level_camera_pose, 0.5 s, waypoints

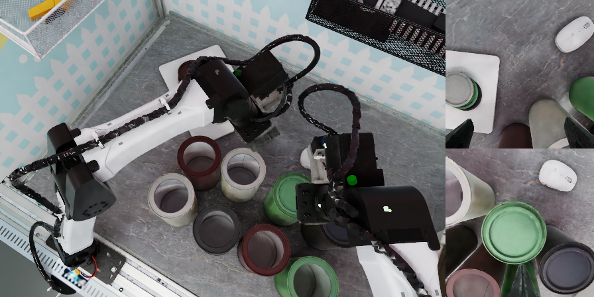R 184 560 116, -1 97 26, 100 0 4, 0. L 79 596 300, 31 92 22, 56 1 -83, 99. Camera 762, 1 93 37, 100 -2 0
R546640279499597526600500504000 L520649325531592522556501417099

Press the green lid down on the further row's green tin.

R542641284498597523600499509000 L505664353531588535574501433100
